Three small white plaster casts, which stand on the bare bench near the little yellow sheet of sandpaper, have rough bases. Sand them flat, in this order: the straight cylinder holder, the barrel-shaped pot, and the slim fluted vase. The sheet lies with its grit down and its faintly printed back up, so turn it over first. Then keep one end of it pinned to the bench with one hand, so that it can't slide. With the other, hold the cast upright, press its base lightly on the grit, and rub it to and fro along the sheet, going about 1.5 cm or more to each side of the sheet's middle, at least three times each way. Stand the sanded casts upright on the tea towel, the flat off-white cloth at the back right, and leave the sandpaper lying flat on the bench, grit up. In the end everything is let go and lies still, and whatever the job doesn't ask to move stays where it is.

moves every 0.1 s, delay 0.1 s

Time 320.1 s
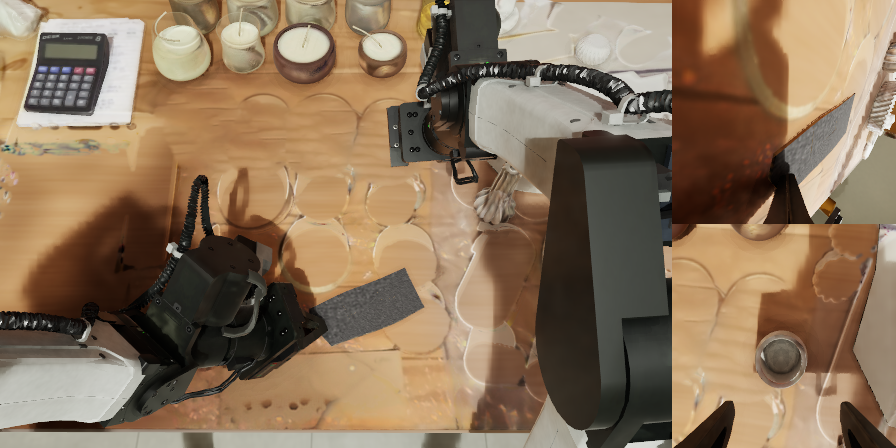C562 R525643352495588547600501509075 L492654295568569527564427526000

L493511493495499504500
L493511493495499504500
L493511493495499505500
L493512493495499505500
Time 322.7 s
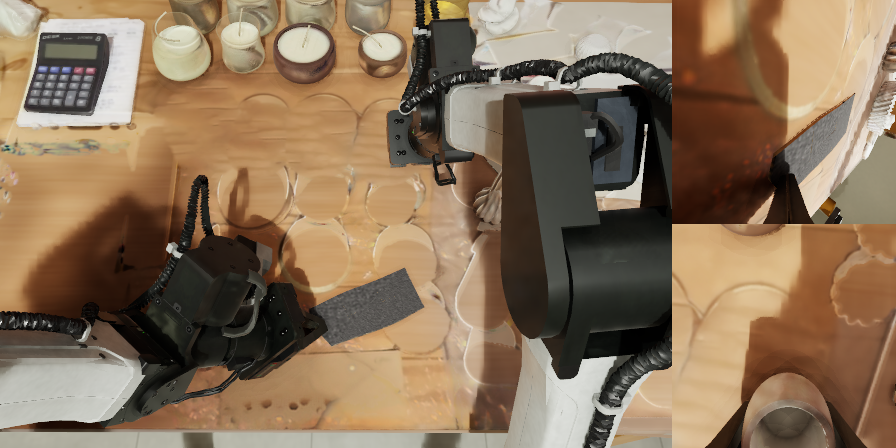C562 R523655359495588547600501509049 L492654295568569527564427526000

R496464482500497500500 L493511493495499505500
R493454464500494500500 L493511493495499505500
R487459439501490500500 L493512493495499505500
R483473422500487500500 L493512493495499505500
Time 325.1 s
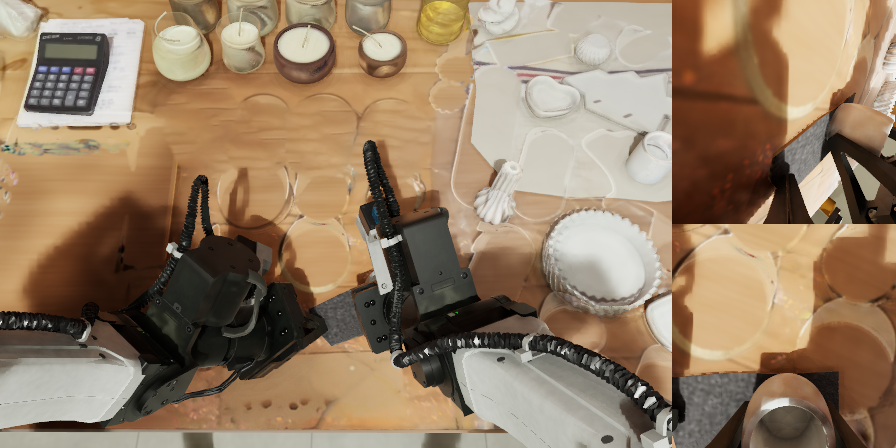C562 R509655305482586547592499538049 L492654295568569527564427526000

R504513486496498500500 L493511493495499505500
R504513485496498499500 L493512493495499505500
R504513485496498499500 L493512493495499505500
R504513485496498499500 L493511493495499504500
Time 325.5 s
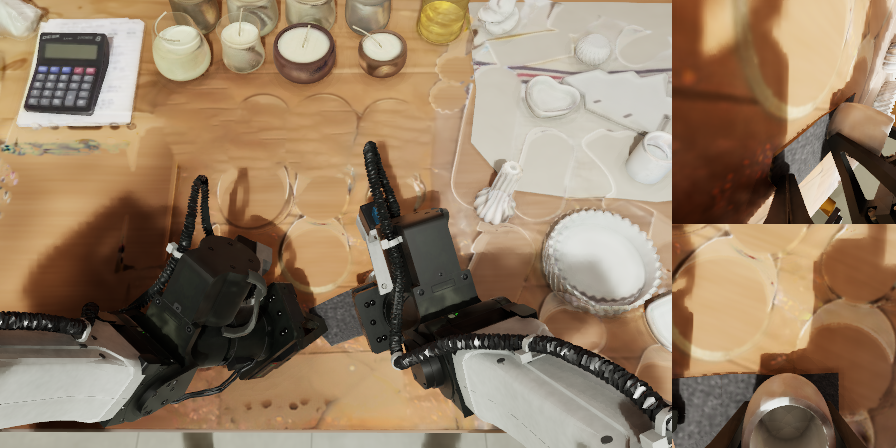C562 R509655305481586547592499538049 L492654295568569527564427526000

R504513485496498499500 L493511493495499504500
R504513485496498499500 L493511493495499505500
R504513485496498499500 L493512493495499505500
R504513485496498499500 L493511493495499504500
R504513485496498499500 L493511493495499504500
R499518483494497503500 L490515490494499506500
R493523480492496507500 L487519487493499508500
R481523474492496507500 L487519487493499507500
R470521468492496506500 L487519488493499507500
R468522463492497501500 L488518489493499507500
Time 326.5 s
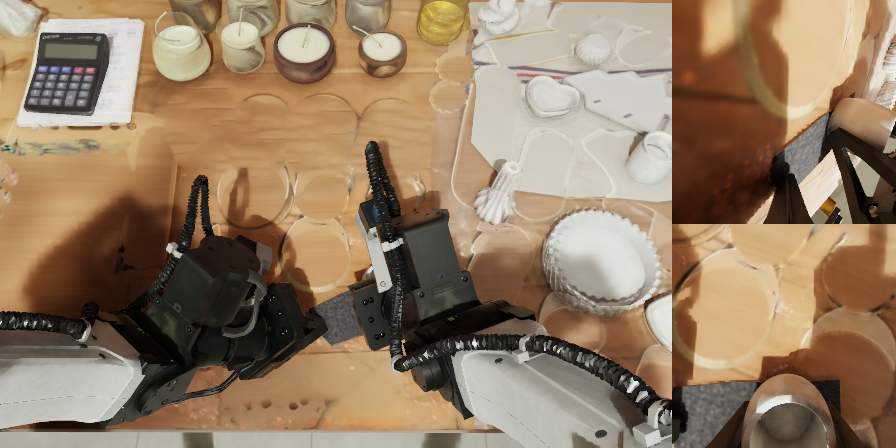C562 R506655307479583551592500538049 L492654295568569527564427526000

R473525458491497496500 L488517490493499507500
R494525463491499492500 L488518489493499507500
R501524467490496492500 L487518489493499507500
R515525474487493496500 L487519488493499507500
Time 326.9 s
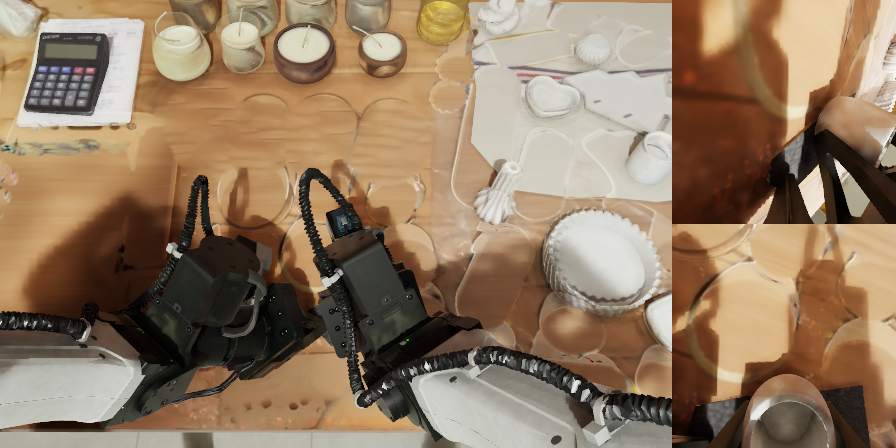C562 R502655306489581558594489533049 L492654295568569527564427526000

R528525481486492498500 L488518489493499507500
R533526483484491502500 L488518489493499507500
R538526484485493503500 L488517490493499507500
R530525479486496501500 L488518489493499507500
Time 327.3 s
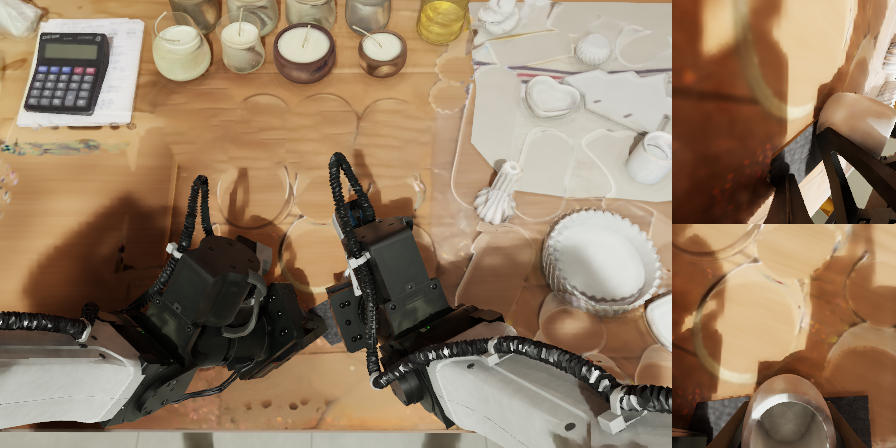C562 R505655308474582551591504541049 L492654295568569527564427526000

R522524474486499500500 L488518488493499507500
R496525460485497499500 L487519488493499507500
R479524454486497499500 L488518489493499507500
R475524452489498494500 L488517489493499507500
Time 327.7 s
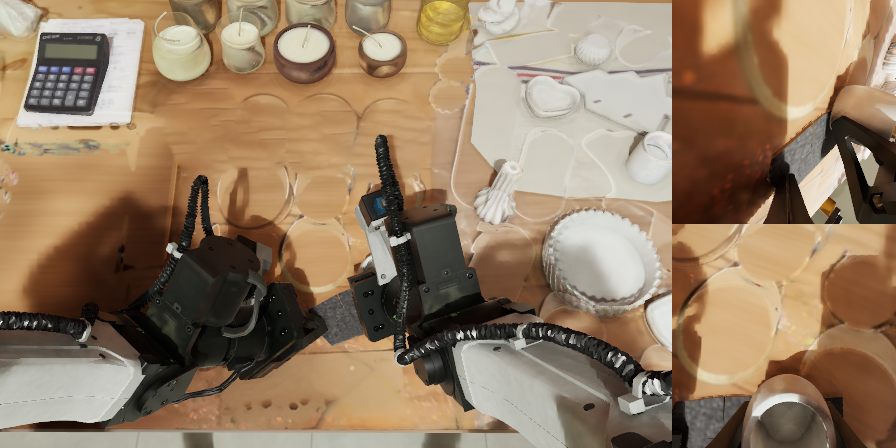C562 R505655309476582553592502539049 L492654295568569527564427526000

R475525451489499492500 L488517489493499507500
R496525460490500490500 L488518489493499507500
R503524464489496491500 L488518489493499507500
R516524471486493495500 L488518489493499507500
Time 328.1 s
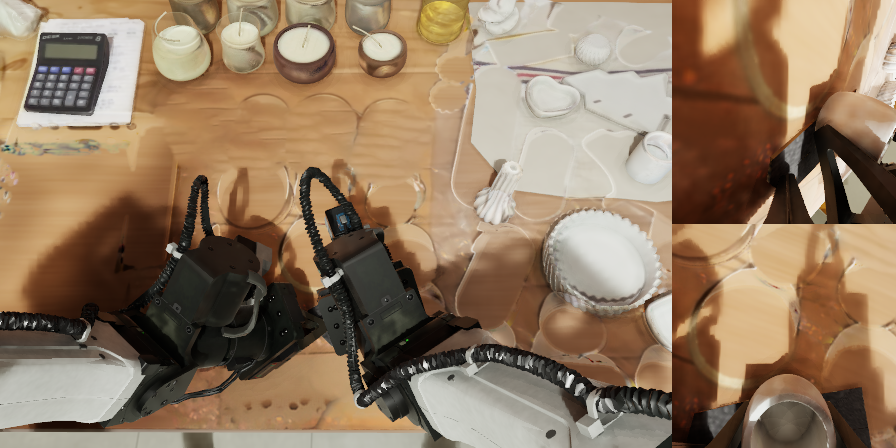C562 R502654307488580559594489533049 L492654295568569527564427526000

R530525478485492496500 L487519488493499507500
R535526480483492501500 L487519488493499507500
R540526482483493503500 L488518489493499507500
R529525475484495502500 L489517490493499507500
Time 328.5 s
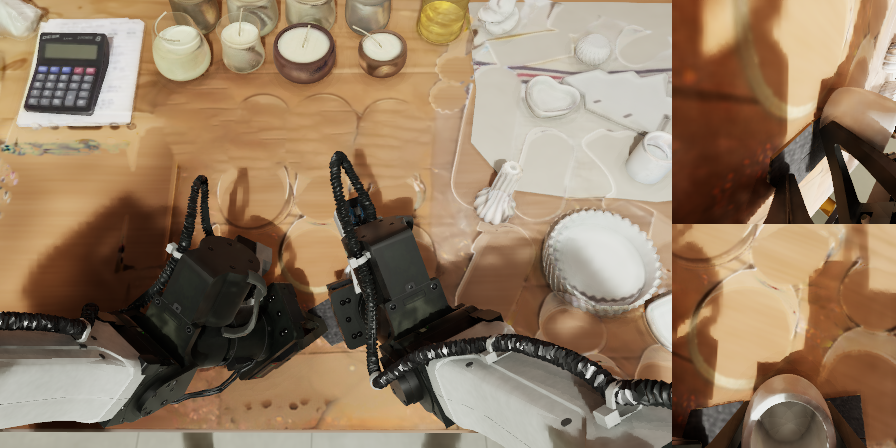C562 R506655310479581554593500537049 L492654295568569527564427526000

R509524466483494504500 L488517490493499507500
R490524458485495500500 L487519488493499507500
R478524452485496499500 L487519488493499507500
R473524450487497495500 L488518489493499507500
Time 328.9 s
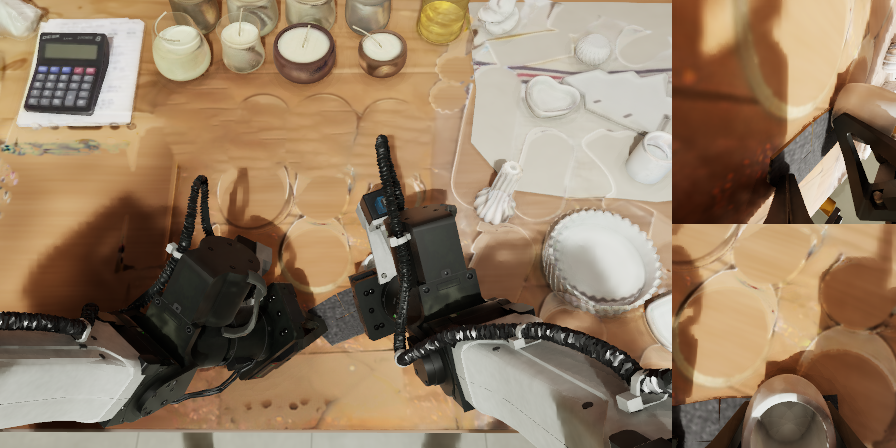C562 R505655309476581554592501539049 L492654295568569527564427526000

R475526449488498492500 L488517490493499507500
R497525459490501489500 L488518489493499507500
R504524464489497490500 L487519488493499507500
R518525471485493495500 L487519488493499507500
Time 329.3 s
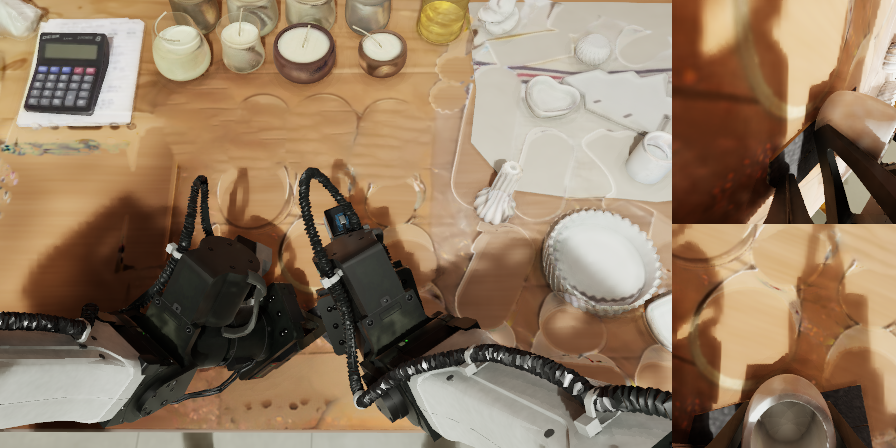C562 R502654307488579560594489533049 L492654294568569527564427526000

R531525478484492496500 L488518489493499507500
R536526480482492501500 L489517490493499507500
R540526481483493502500 L488517490493499507500
R526525473483493503500 L488518489493499507500
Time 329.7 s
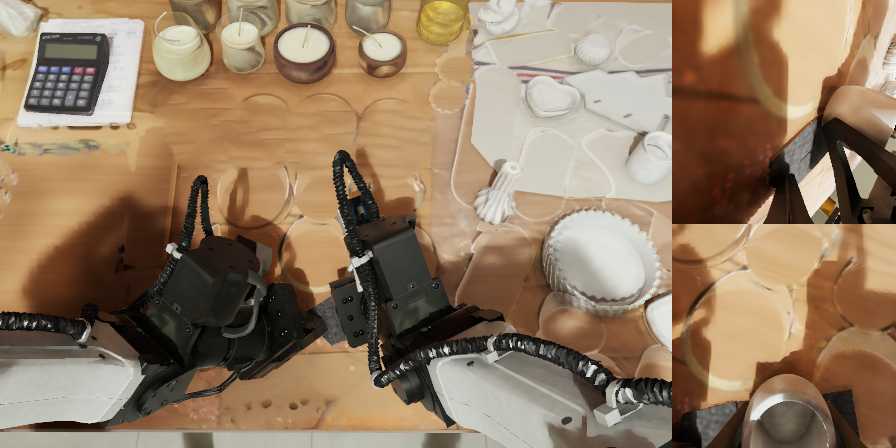C562 R507655310477581554593501537049 L492654295568569527564427526000

R509524465483493504500 L487519488493499507500
R491524457485495500500 L487519488493499507500
R478524452485497498500 L488518489493499507500
R474524450487497494500 L488518489493499507500
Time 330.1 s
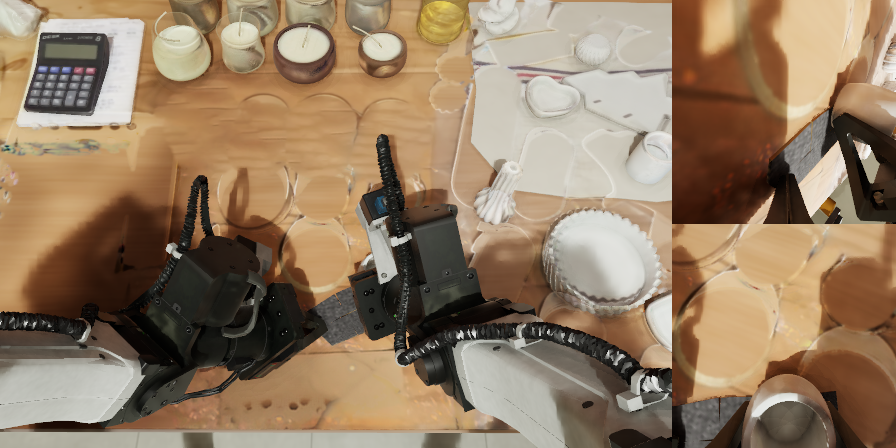C562 R505655309476581553592502539049 L492654295568569527564427526000

R476526449488498492500 L488518489493499507500
R498525460490501489500 L488518489493499507500
R505524464489497490500 L488518489493499507500
R519524471486494494500 L488518489493499507500
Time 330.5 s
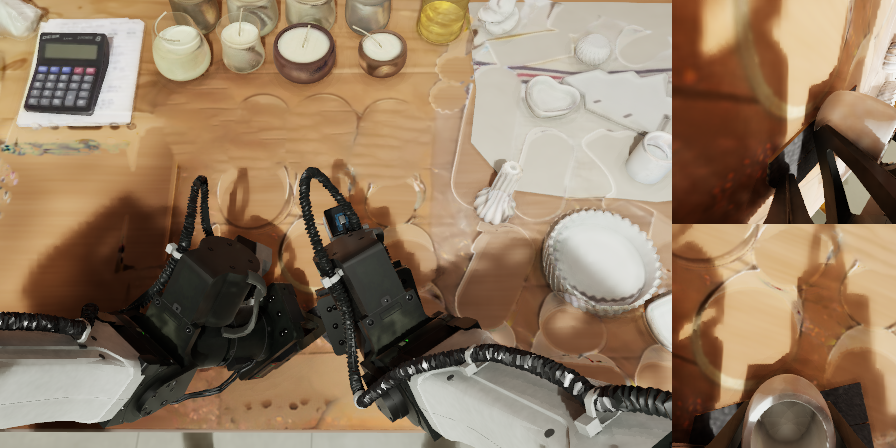C562 R501654307488580559594490534049 L492654294568569527564427526000

R532525478484493496500 L488519489493499507500
R537526480482492500500 L488518489493499507500
R542526482483494501500 L488518489493499507500
R536513478485495497500 L488518489493499507500
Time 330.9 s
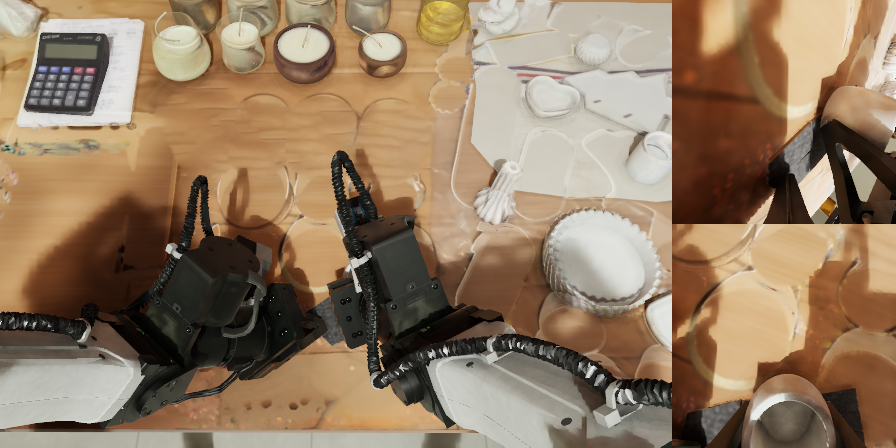C562 R507655310477581554593501537049 L492654294568569527564427526000

R524499472487494495500 L487519488493499507500
R519472471488495492500 L487519488493499507500
R517446477490497494500 L488518489493499507500
R519428489493500496500 L493511494495499505500
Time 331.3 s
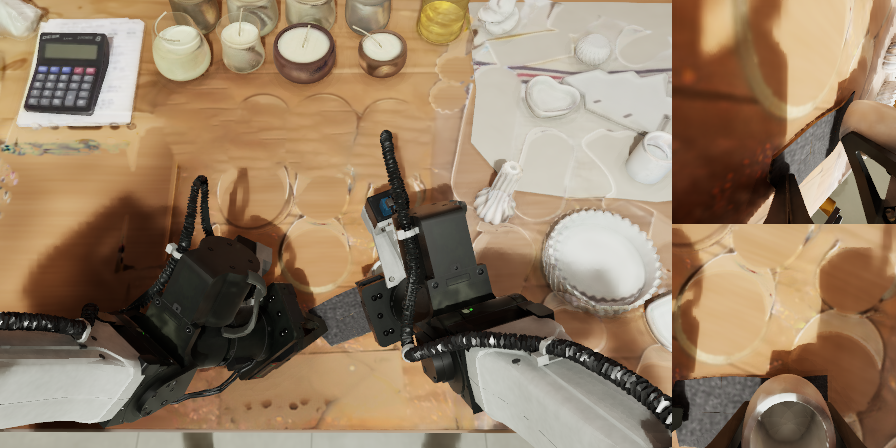C562 R511647307478585548592501540049 L492654294568569527564427526000

R524425495493503497500 L497506497498499502500
R545456505490510497500 L494510494496499504500
R560483515489516498500 L492512493495499505500
R568504525489519499500 L492512493495499505500
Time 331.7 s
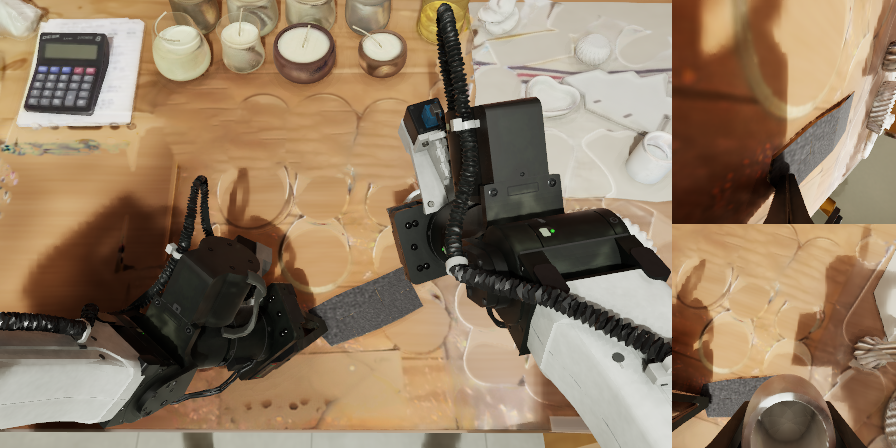C562 R524624316488584552597498525049 L492654294568568527564427526000

R564509533491519501500 L492512493495499505500
R561501542497518502500 L492512493495499505500
R561495548501519502500 L492512493495499505500
R563493552503521501500 L492512493495499505500
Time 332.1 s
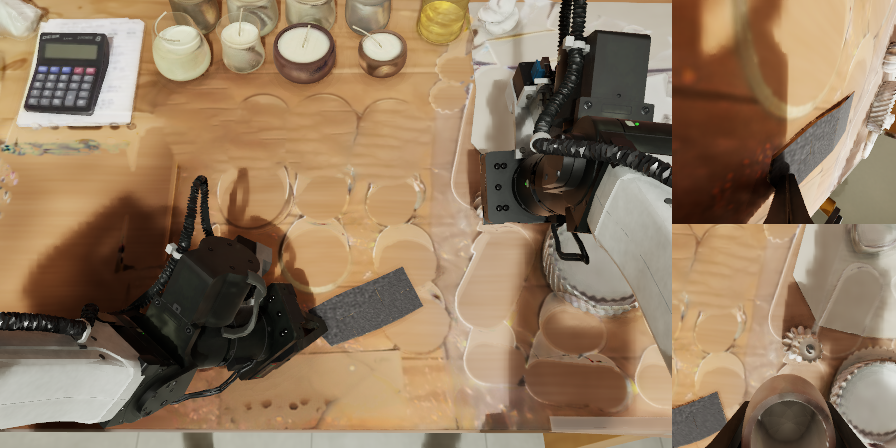C562 R550629330501590544600500498049 L492654294568568527564427526000

R565492556504522501500 L492512493495499505500
R567497556504524500500 L492512493495499505500
R569502554503526500500 L492512493495499505500
R551530537503520500500 L492512493495499505500
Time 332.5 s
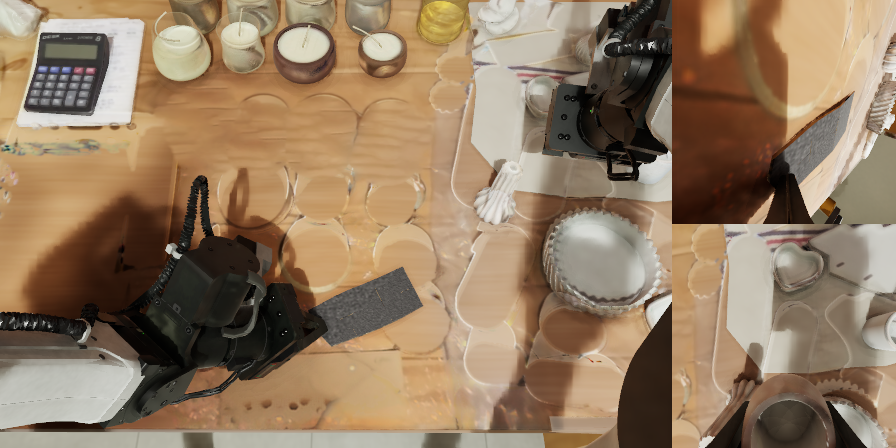C562 R572631348512589545597500474049 L492654294568568527564427526000

R533554521502514500500 L492512493495499505500
R515564505501507500500 L492512493495499505500
R508562502502504500500 L492512493495499505500
R506543502503503499500 L492512493495499505500
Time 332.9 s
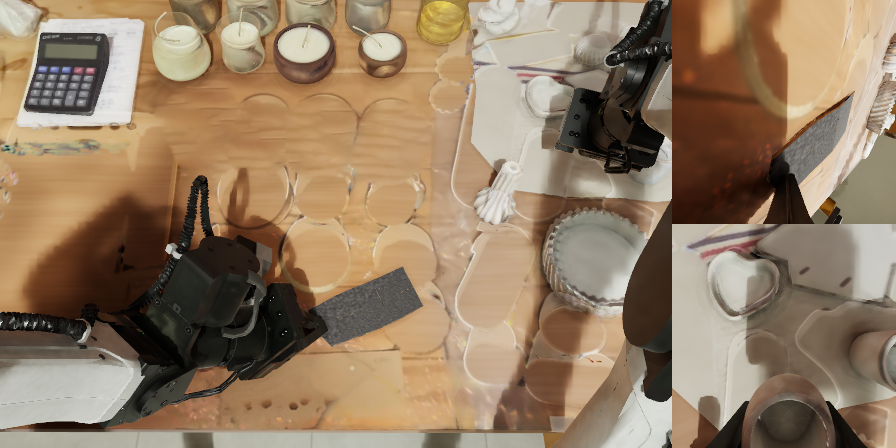C562 R576651350514590540594500467049 L492654294568568527564427526000

R507526505505502498500 L492512493495499505500
R507510505506502498500 L492512493495499505500
R506505502504501499500 L492512493495499505500
R504505498 L492512493495499505500
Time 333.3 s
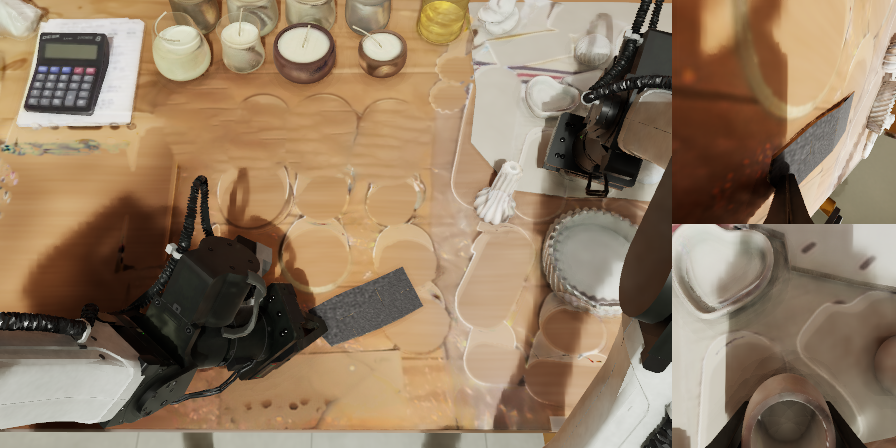C562 R577654352516588544594500466049 L492654294568568527564427526000

R503506496 L492512493495499505500
R503506495 L492512493495499505500
R503506495 L492512493495499505500
R502505494 L492512493495499505500
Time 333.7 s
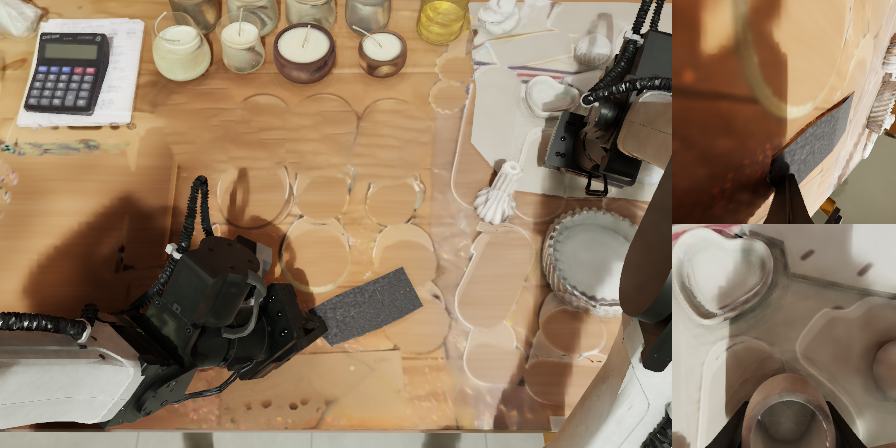C562 R577654352516588545594500466049 L492654294568568527564427526000

R501504495 L492512493495499505500
R499504496 L492512493495499505500
R499503496 L492512493495499505500
R499503495 L492512493495499505500
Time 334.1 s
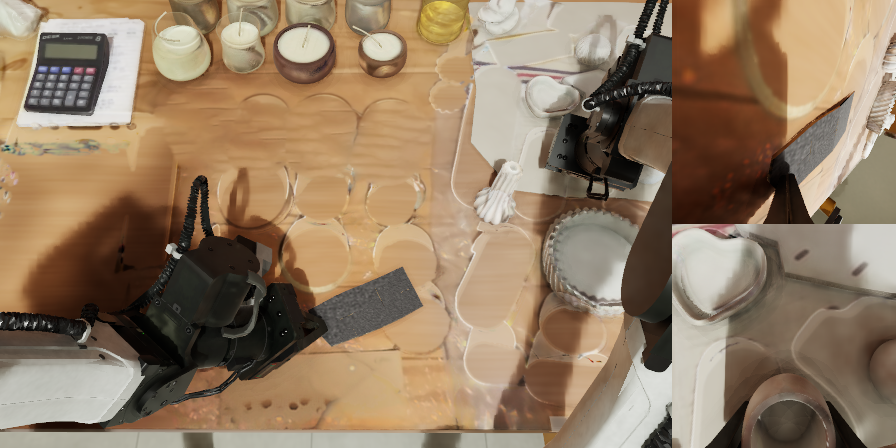C562 R578655352517587546594500465049 L492654294568568527564427526000

R498503495 L492512493495499505500
R499503495 L492512493495499505500
R499503495 L492512493495499505500
R499503495 L492512493495499505500
R499503495 L492512493495499505500
R498503496 L492512493495499505500
R498503496 L492512493495499505500
R498506496 L492512493495499505500
R499510496 L492512493495499505500
R499513496 L492512493495499505500
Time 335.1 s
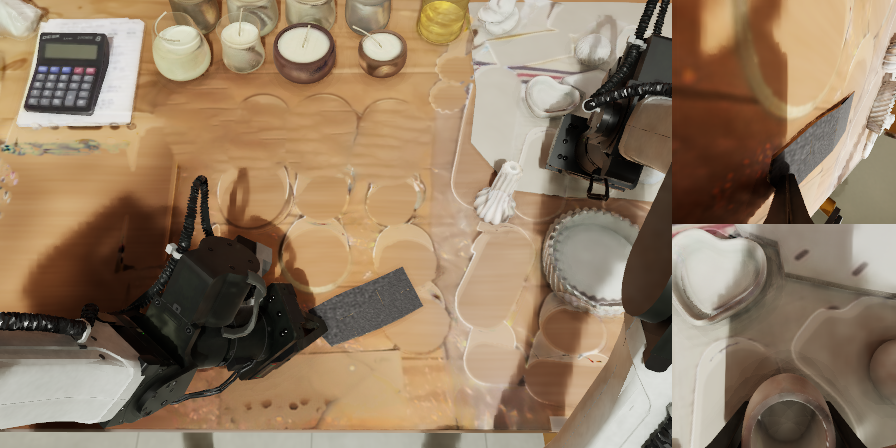C562 R578655352516587546594501465049 L492654294568568527564427526000

R499515496 L492512493495499505500
R498517496 L492512493495499505500
R498519495497500501500 L492512493495499505500
R498519495496500501521 L492512493495499505500
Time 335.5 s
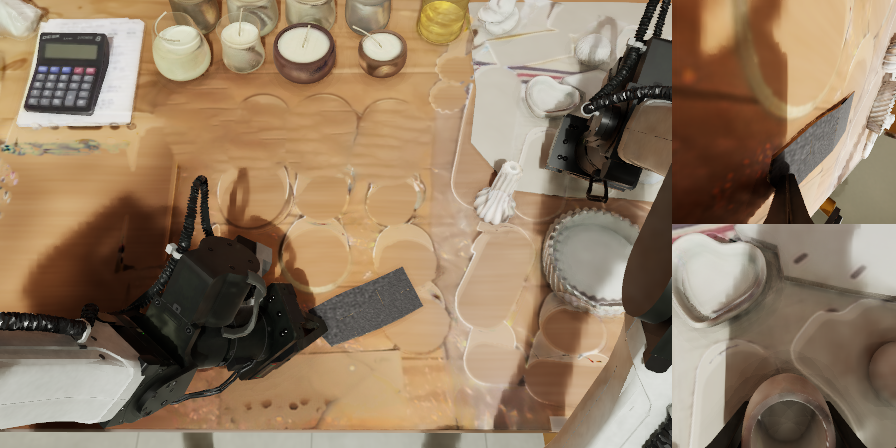C562 R578655353517586548594501465049 L492654294568568527564427526000

R497519494496500501521 L492512493495499505500
R498514497497500501513 L492512493495499505500
R498513497497500501500 L492512493495499505500
R498513497497500501500 L492512493495499505500
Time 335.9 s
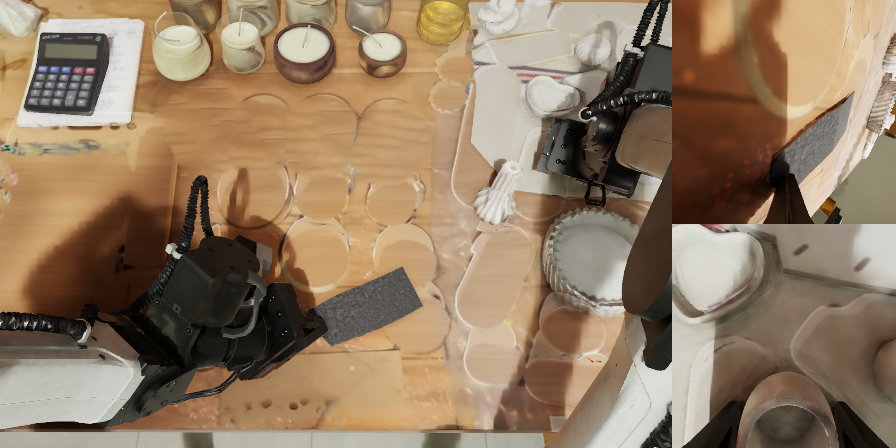C562 R578656352517587547594501465068 L492654294568569527564427526000

R498513497497500501500 L492512493495499505500
R496503492497500501500 L492512493495499505500
R495493488497500501500 L492512493495499505500
R491473479497500501500 L492512493495499505500
R488452471497500501500 L492512493495499505500
R476435465498496500500 L492512493495499505500
R467421471503491499500 L492512493495499505500
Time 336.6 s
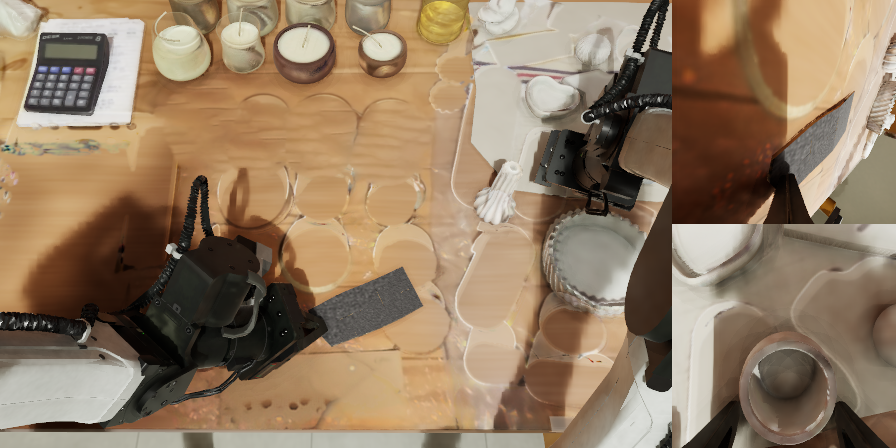C562 R574653342514591539594501465068 L492654294568569527564427526000

R454422474507486498495 L492512493495499505500
R443431474507481498495 L492512493495499505500
R438452472505481499495 L492512493495499505500
R440466471505484499500 L492512493495499505500
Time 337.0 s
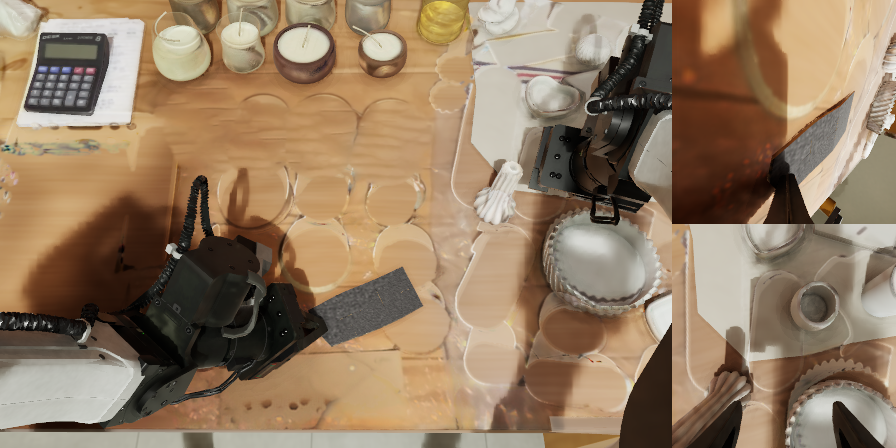C562 R558635330509590542598500479063 L492654294568569527564427526000

R454480477505489500500 L492512493495499505500
R466486484506493500500 L492512493495499505500
R483483498508498499500 L492512493495499505500
R492479506509500499500 L492512493495499505500
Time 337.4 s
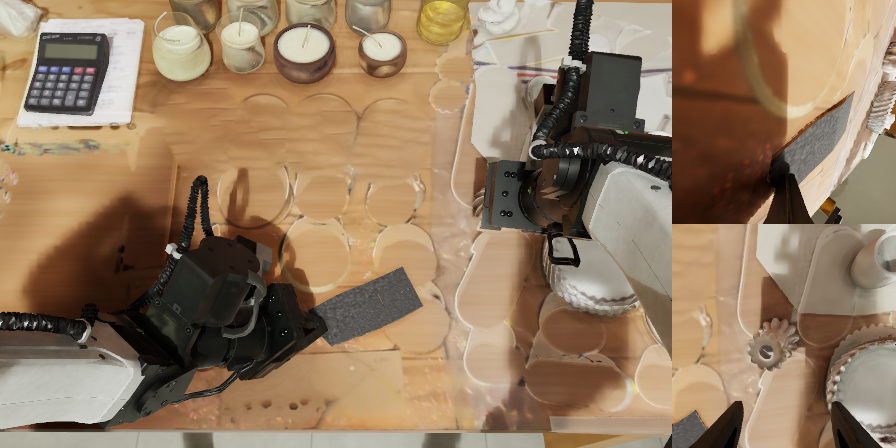C562 R547638322505592538599500487063 L492654294568569527564427526000

R496473513511500499500 L492512493495499505500
R497472514512500499500 L492512493495499505500
R497472514511500499500 L492512493495499505500
R497472514511500499500 L492512493495499505500
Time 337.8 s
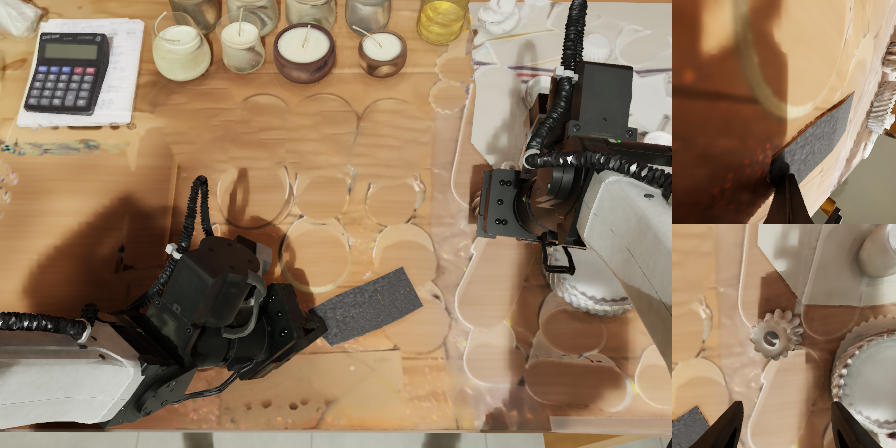C562 R546637322504592540599501487063 L492654294568569527564427526000

R498475513510499499500 L492512493495499505500
R500481512508500499500 L492512493495499505500
R501487511506500499500 L492512493495499505500
R501490510505500499500 L492512493495499505500
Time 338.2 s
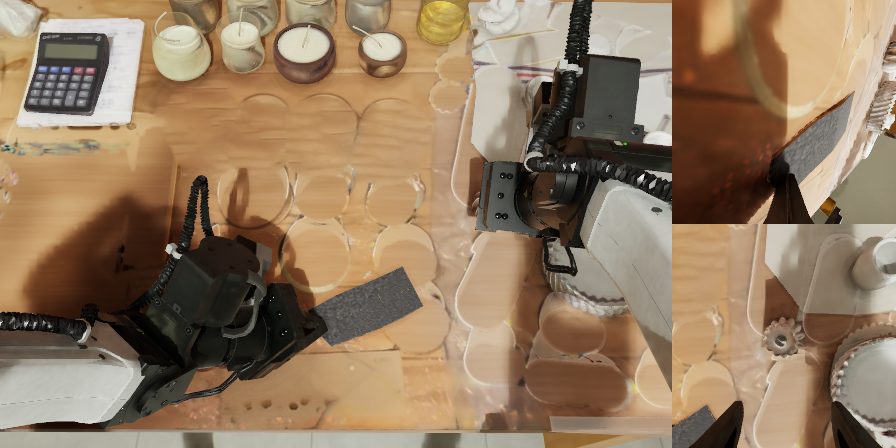C562 R546633323505590544599501487063 L492654294568569527564427526000

R501492509504500499500 L492512493495499505500
R501495506 L492512493495499505500
R501497503 L492512493495499505500
L492512493495499505500
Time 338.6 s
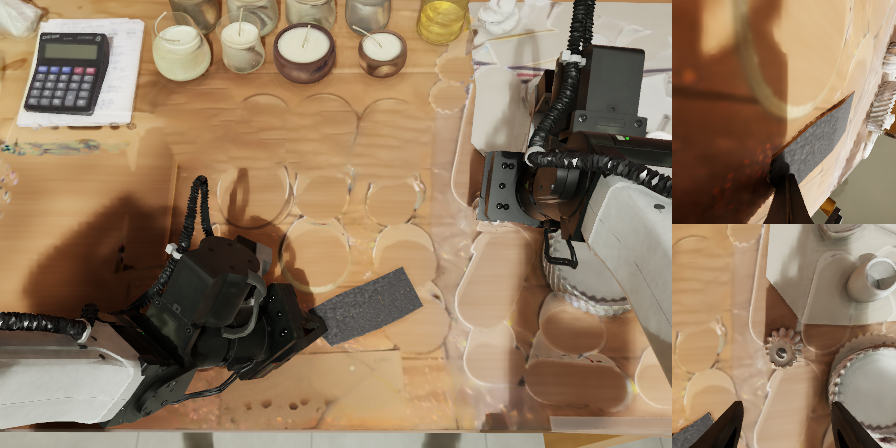C562 R546631325506588547599501487063 L492654294568569527564427526000

L492512493495499505500
L492512493495499505500
R500488497 L492512493495499505500
R501475495 L492512493495499505500
R524477502499502500500 L492512493495499505500
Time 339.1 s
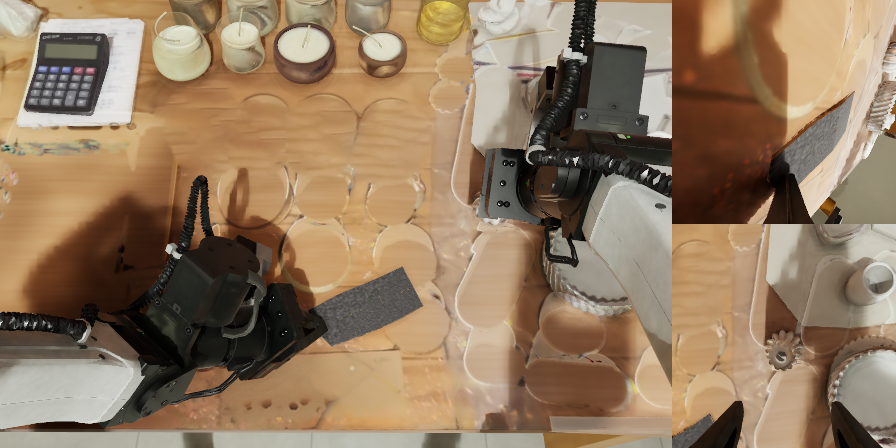C562 R547628326506587549599500487063 L492654294568569527564427526000

R546489507497504500500 L492512493495499505500
R566513512494506501509 L492512493495499505500
R570533516491504502509 L492512493495499505500
R567541521491501504510 L492512493495499505500
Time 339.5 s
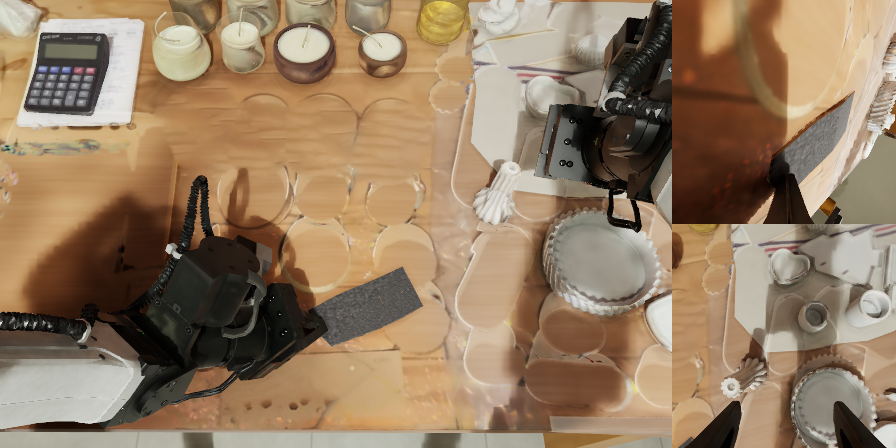C562 R570625332515587548596498474072 L492654294568569527564427526000

R566535528495499503505 L492512493495499505500
R564530531499498502505 L492512493495499505500
R561530530500497502500 L492512493495499505500
R545531522500496503500 L492512493495499505500
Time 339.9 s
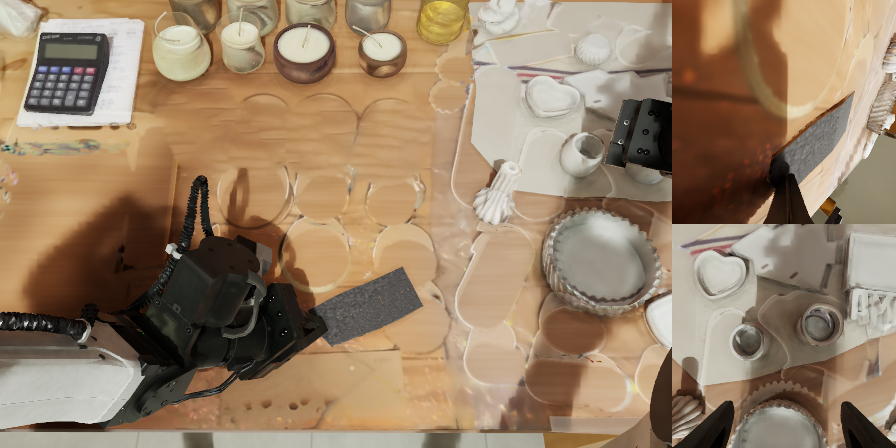C562 R591631340517588545595498469077 L492654294568569527564427526000

R533531516499495503500 L492512493495499505500
R514524507499495504500 L492512493495499505500
R503518505499494504500 L492512493495499505500
R498514501499495504500 L492512493495499505500
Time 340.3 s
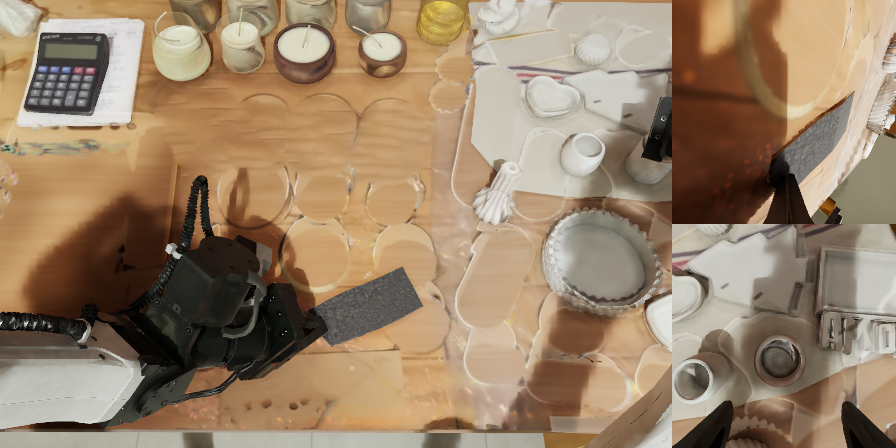C562 R600636343517587546595498470077 L492654294568569527564427526000

R497514500499496504500 L492512493495499505500
R497516499498496504500 L492512493495499505500
R497516499498497504500 L492512493495499505500
R498515498498497503500 L492512493495499505500
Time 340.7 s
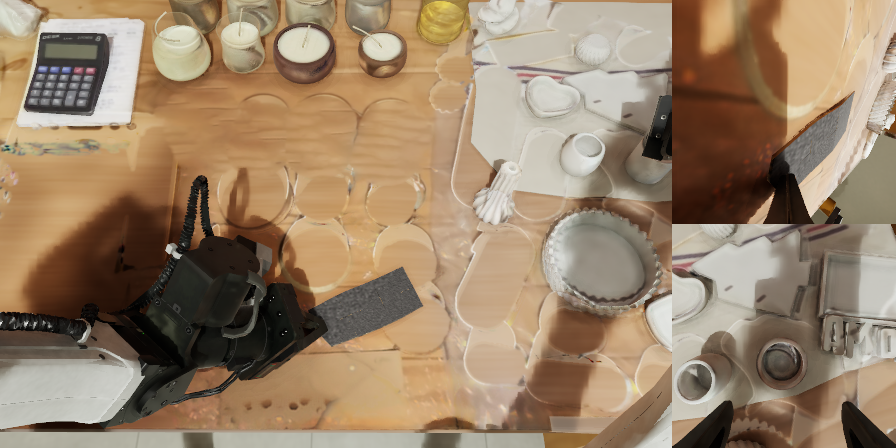C562 R599637344515587546596499472077 L492654294568569527564427526000

R499510498499498502500 L492512493495499505500
R499505499 L492512493495499505500
R499502499 L492512493495499505500
R499503499 L492512493495499505500
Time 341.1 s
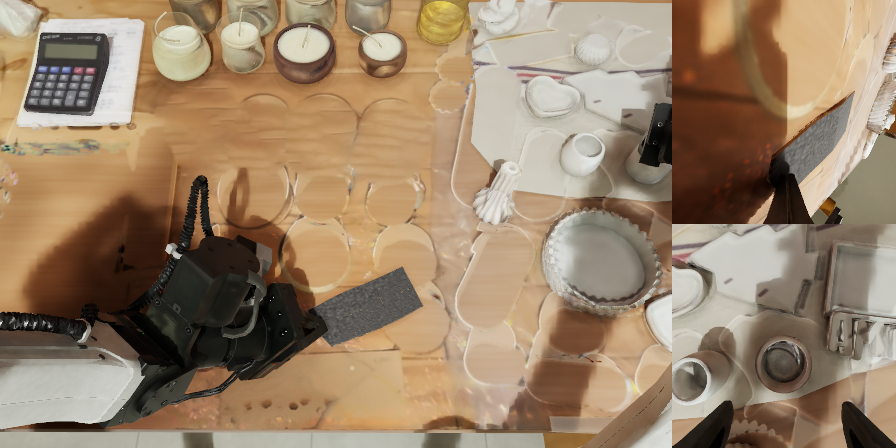C562 R600638344513588546596500473077 L492654294568569527564427526000

R499503498 L492512493495499505500
R499503498 L492512493495499505500
R499503498 L492512493495499505500
R499503498 L492512493495499505500
R499503498 L492512493495499505500
R499503498 L492512493495499505500
R499503498 L492512493495499505500
R499502498 L492512493495499505500
L492512493495499505500
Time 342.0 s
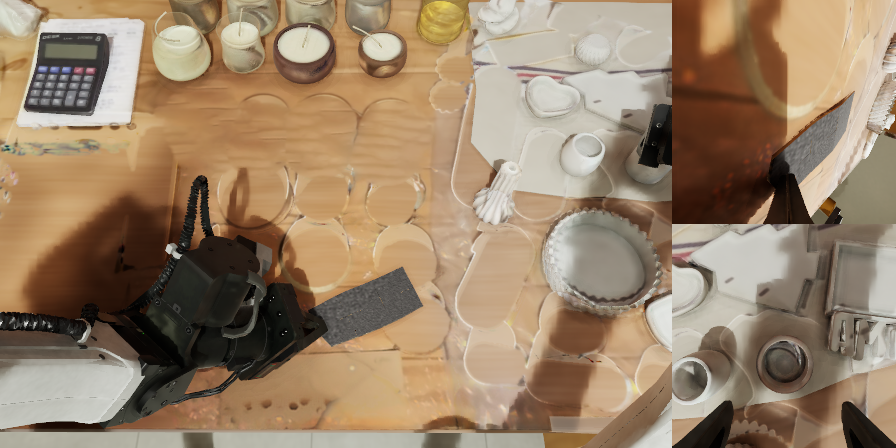C562 R599639343512588546596500474077 L492654294568569527564427526000

L492512493495499505500
L492512493495499505500
L492512493495499505500
R501507505 L492512493495499505500
R502514509 L492512493495499505500
R503527516 L492512493495499505500
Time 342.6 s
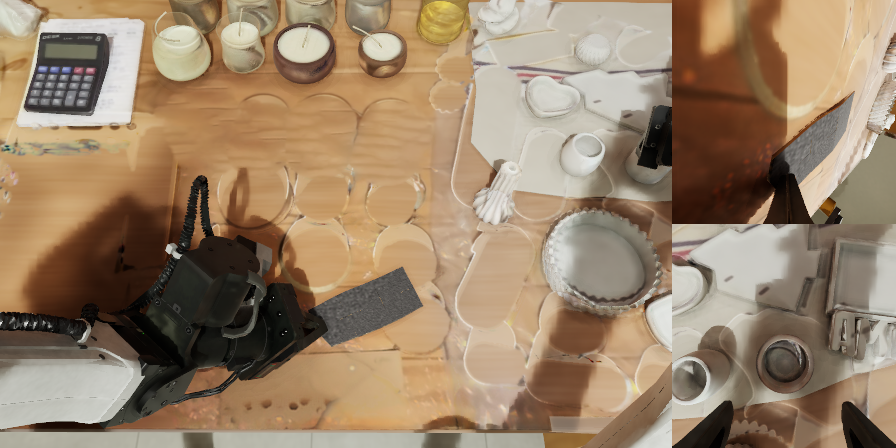C562 R600641344512588546596500474077 L492654294568569527564427526000

R504536521 L492512493495499505500
R505530522 L492512493495499505500
R505518522 L492512493495499505500
R506500521504501497500 L492512493495499505500
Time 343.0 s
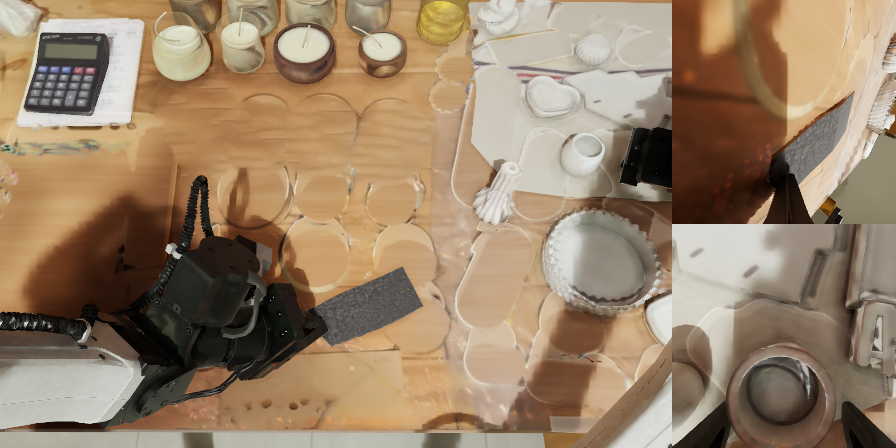C562 R600656346509590542597502474077 L492654294568569527564427526000

R507488519505502496500 L492512493495499505500
R506487515504502497494 L492512493495499505500
R503490511503502498494 L492512493495499505500
R503491510502501498488 L492512493495499505500
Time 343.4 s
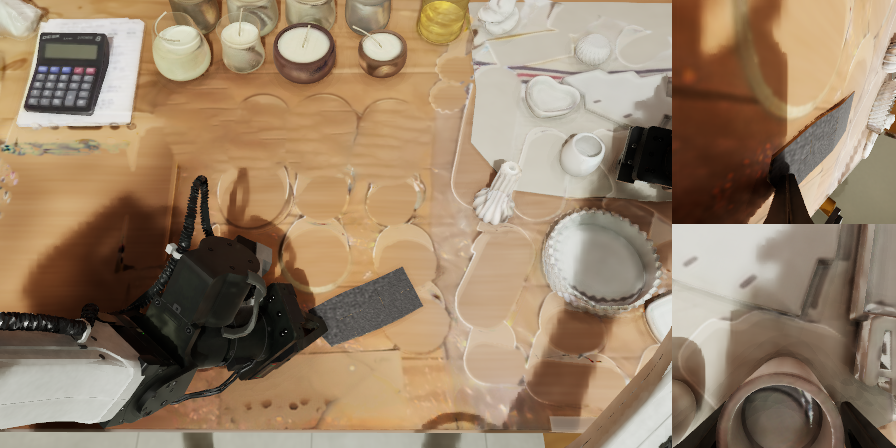C562 R601655348510589544596502474072 L492654294568569527564427526000

R503491510502501498488 L492512493495499505500
R503493508501501498488 L492512493495499505500
R501497504500501499488 L492512493495499505500
R500501500499501500488 L492512493495499505500
